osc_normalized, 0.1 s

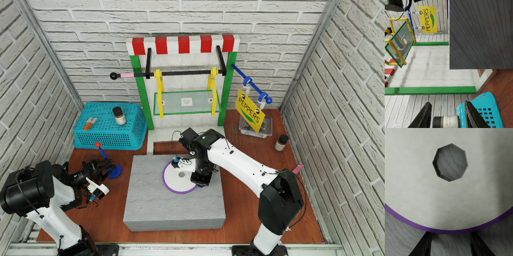R 236 -97 154, 0 2 -100, 96 -27 0, 46. L 300 266 143, 50 -86 0, 0 0 -100, 39. Camera -115 -57 903, 62 0 -78, 0 -100 1

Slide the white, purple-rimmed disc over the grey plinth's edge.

[0.008, 0.025, 0.000, 0.002, 0.002, 0.007, -0.05, 0.000, 0.000, 0.000, 0.000, 0.000, 0.000, 0.11]
